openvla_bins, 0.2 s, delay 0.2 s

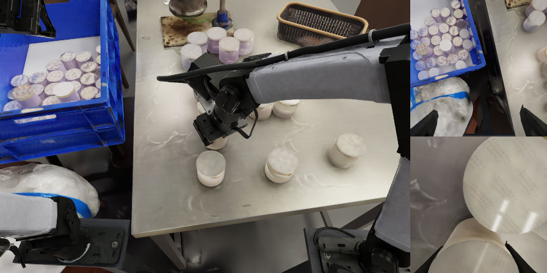R 26 -10 641, -14 30 95, 86 -44 26, 65. L -309 -179 431, 4 6 100, 100 5 -4, 92. Camera 565, -3 -55 -83

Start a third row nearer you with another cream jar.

127 127 128 128 128 128 162 128 128 128 128 128 128 255
